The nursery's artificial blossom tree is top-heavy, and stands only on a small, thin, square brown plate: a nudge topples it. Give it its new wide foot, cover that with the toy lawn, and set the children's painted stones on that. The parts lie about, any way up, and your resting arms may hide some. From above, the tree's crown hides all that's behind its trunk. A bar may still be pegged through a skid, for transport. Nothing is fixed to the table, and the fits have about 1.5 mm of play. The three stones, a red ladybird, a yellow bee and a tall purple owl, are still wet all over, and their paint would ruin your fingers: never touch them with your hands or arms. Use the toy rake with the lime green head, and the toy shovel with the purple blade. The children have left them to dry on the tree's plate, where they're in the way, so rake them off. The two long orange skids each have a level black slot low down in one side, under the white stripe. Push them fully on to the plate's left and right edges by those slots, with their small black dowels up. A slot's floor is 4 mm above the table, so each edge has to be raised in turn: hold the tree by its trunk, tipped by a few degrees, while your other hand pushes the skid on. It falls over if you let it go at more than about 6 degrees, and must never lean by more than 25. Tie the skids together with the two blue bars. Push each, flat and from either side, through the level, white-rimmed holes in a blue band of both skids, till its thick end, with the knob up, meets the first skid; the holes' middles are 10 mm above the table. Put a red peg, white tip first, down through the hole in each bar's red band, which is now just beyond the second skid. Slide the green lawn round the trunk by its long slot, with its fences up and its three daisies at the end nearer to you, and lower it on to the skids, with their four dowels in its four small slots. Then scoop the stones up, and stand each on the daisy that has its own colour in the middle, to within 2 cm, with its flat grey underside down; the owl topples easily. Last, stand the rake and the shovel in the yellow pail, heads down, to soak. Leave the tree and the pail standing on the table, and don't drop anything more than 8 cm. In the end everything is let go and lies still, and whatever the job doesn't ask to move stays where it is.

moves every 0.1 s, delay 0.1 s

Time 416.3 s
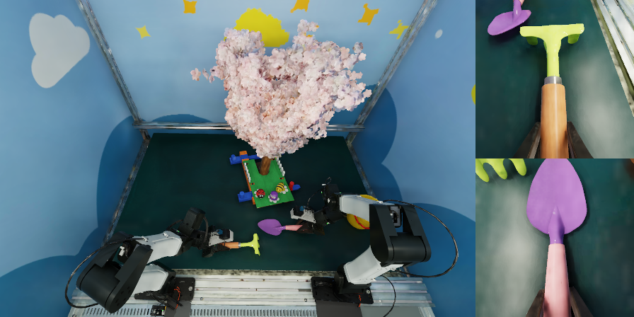C550 R562711335435576496506511599022 L494710317582557500500500400022

R482491516509496514490 L501500496
R484493515509497513490 L501500497
R485496513508497511490 L500500498
R487498511507497511490
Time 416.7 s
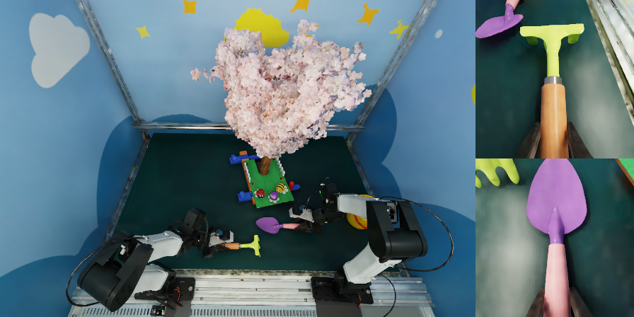C550 R560712337432573497505509599022 L494710316583556499498500400022

R488499509506497509490
R489499508505497508490
R490499506505497507490
R490498506505497507490
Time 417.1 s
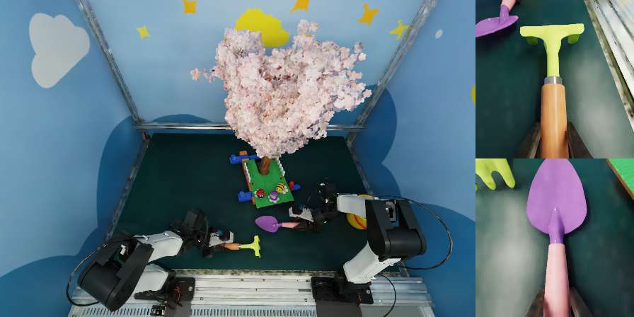C550 R559712338430572498505508600022 L494710316583556498497500400022

R490499506505497507490
R490499506505497507490
R491499506505497507490
R491499506505497507490
R491498506505497507490
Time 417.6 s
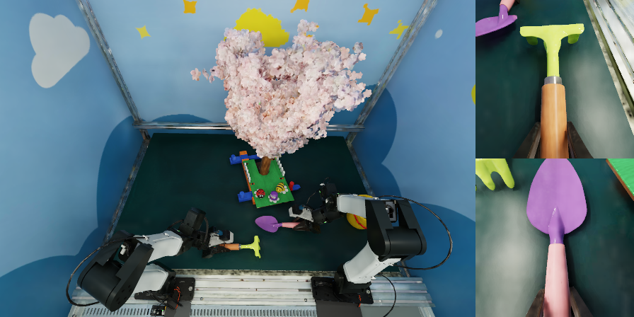C550 R559712338430571498505508600022 L494710316583556497497499400022

R491499506505497507526 L500501501500499500526
R491498506505497507526 L500501501500499500526
R491498506505497507522 L500500501500499500522
R493499507505497505500
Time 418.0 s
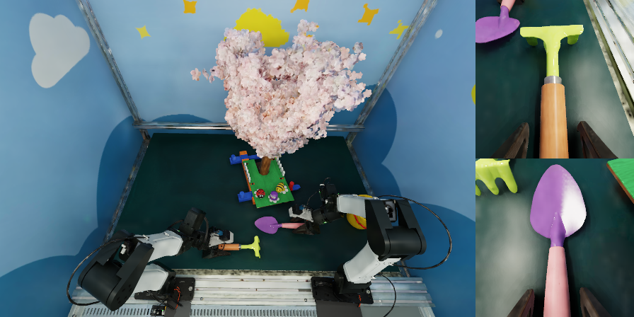C550 R558711338429570498504508600046 L494710316582556497497499400047

R493499507505497505500
R493499507505497505500
R493499507505498505500
R493499507504498505500
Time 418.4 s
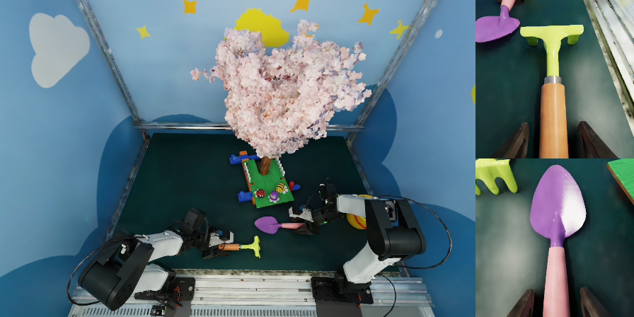C550 R558711338429570498504507600046 L494710316582556497498498400047

R493499507504498505500
R493499507504498505500
R493499507504498505500
R493499507504498505500
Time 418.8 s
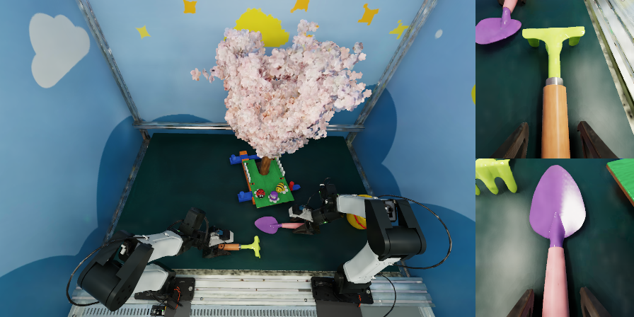C550 R558712338428570498504507600046 L494710316583556498498499400047

R493499507504498505500
R493499507504498505500 L499502499
R493499507504498505500
R493499507504498505500
R493499507504498505500
R493499507504498505500
R497484506504498505500 L496486500
R501470506504498505500 L491471500
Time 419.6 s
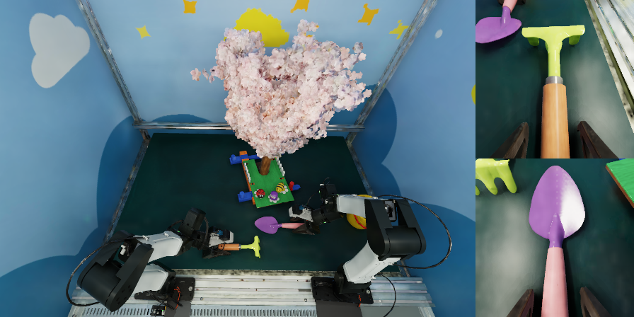C550 R558712338428570498504506600046 L494710316583556498498499400047

R493454502504498501500 L485453504500497500500
R481439498505497499500 L481444507498495501500
R465443495506497499500 L479451503494493502500
R455455490503498498500 L479461499490491502500
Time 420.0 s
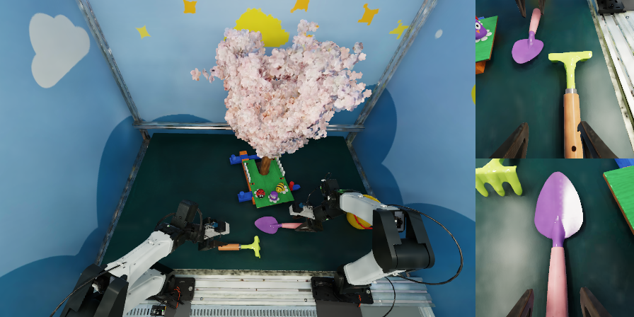C550 R558703337435576499502503600046 L490694321583555508505507400047

R452469487499501497500 L480467498489490502500
R463475494499503500500 L486476497490493501500
R461474499501504500500 L487473502492491501500
R457474500503504500500 L486472506493489501500
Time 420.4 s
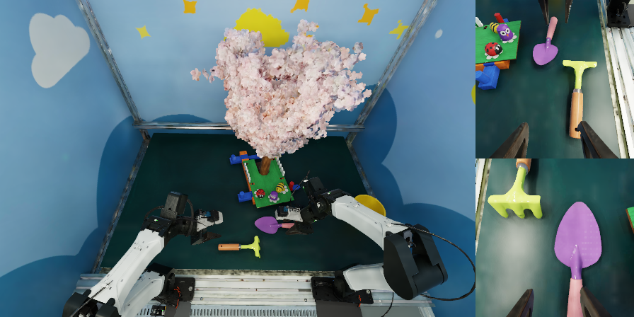C550 R548698331445584496500505600046 L485683324581557514515503401047

R447472496504501499500 L483465511495486500500
R455473499503501502500 L487471510496488500500
R455475500503502502500 L486477510495487501500
R453480497501502500500 L484482511494486501500
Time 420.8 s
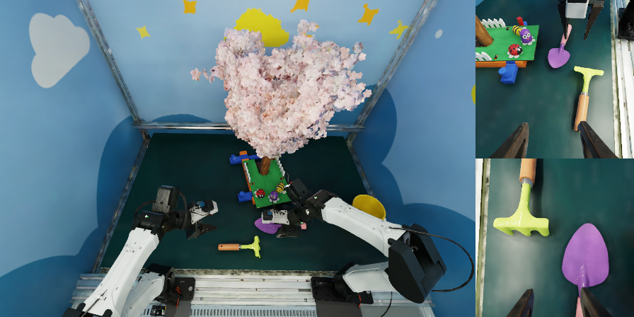C550 R538695328455589498500502600046 L481674327579557523527502404047

R445484490500501498500 L481479516496483501500
R454484492500501501500 L485482513497487501500
R455486493500502500500 L485485513497487501500
R453488491499501499500 L484487514497486501500
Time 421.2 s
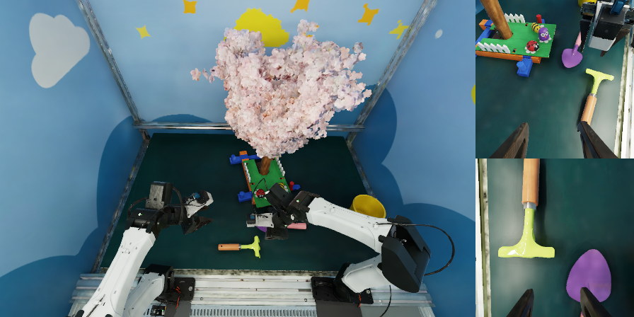C550 R527695325466594500501500600046 L477669332575559532539499408047

R444489487499500497500 L481487517498484501500
R453490487 L485489514498487501500
R456493487497500500500 L485490515499487501500
R455495485497500498500 L485491516499486501500
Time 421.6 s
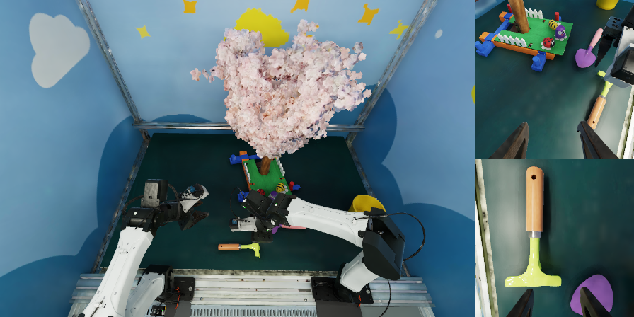C550 R516695322476597503501498600046 L472667336569560540551498414047

R446498484497500497500 L482491519500484501500
R454497483496499500500 L486490517501488501500
R458498482495500499500 L481492523502484501500
R457499482495500498500 L476494529502479501500
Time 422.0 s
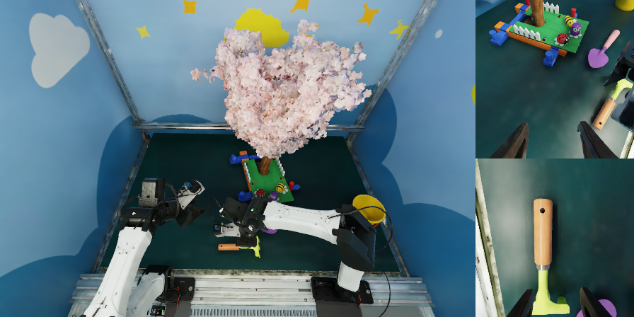C550 R505698319486599504501496600046 L469667339563562546561496421047

R461498485495500500500 L470503534502474502500
R472498484494499503500 L468513535501473502500
R486494488493499504500 L474515527500479501500
R486491491494499506500 L476517526501480501500
